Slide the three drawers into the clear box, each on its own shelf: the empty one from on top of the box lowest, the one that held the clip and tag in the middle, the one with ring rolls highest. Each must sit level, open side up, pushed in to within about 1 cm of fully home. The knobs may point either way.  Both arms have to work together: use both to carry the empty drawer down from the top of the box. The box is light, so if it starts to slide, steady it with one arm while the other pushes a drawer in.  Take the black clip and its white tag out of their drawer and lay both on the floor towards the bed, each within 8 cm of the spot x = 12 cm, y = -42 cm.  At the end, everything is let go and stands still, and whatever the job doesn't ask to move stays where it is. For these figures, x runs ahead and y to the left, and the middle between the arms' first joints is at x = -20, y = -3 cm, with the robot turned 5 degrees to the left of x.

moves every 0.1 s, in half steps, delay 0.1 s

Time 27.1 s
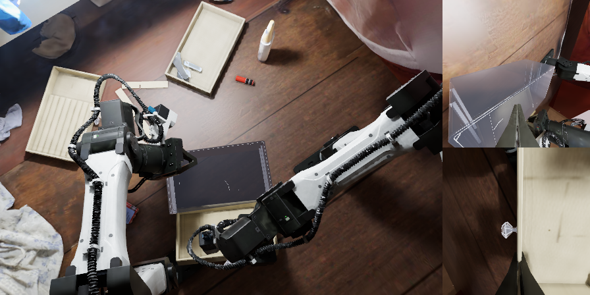C579 R517697226485587452493547588003 L490688280569572505571431513000

R498502499501494503498 L521488578484530480500
R498502499501494503498 L527494565484532477500
R498502499501494503498 L532514535485530479500
L535526513487526480500
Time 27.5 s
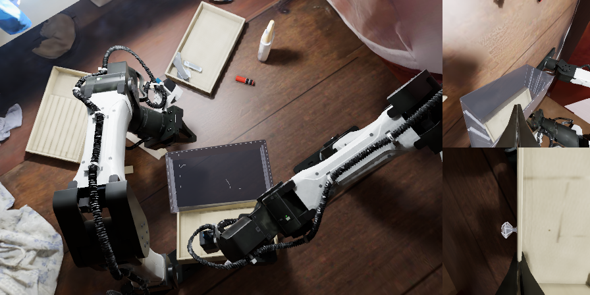C579 R518697227485587453493547588003 L490692292571569486570430513000

L530512498493518481500
R498502496 L528510501497514483500
R498502496 L524508506501510484500
R498500496 L526512508501510484500
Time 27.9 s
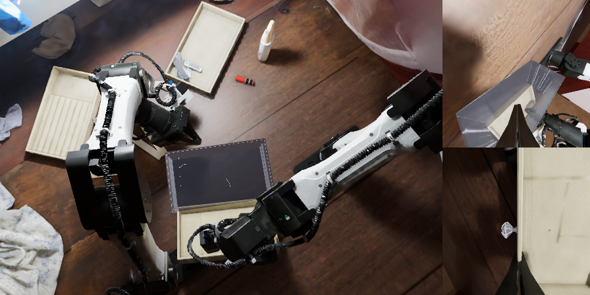C579 R518697227485587453492546588003 L492699291572563472568428512000

R498500496 L526514508500508486500
R498500496 L524502511502506487500
R498500496 L523494508505502489500
R498500496 L521488504507498490500
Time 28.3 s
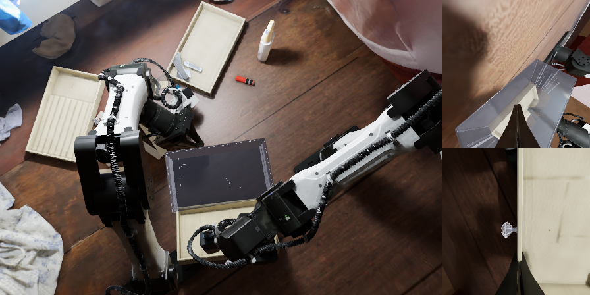C579 R518697227485587453491546588003 L493704289572561466567427511000

R498500496 L522490500507498490500
R498500496 L522492500507496490500
R498500496 L523492501508496491500
R498500496 L525492502511496490500
